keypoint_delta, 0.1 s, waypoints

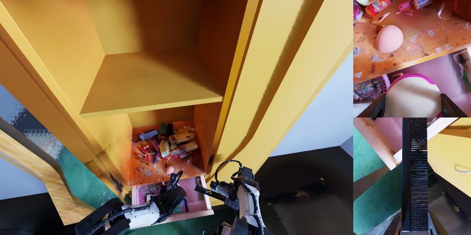R 229 844 240, -13 98 13, 46 -5 89, 32. L -47 857 303, 11 67 73, 98 4 -18, 67. Camera 892, -2 71 70, 100 3 0

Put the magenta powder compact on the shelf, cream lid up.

R483511515510501523488494510 L459470505491511492502507493
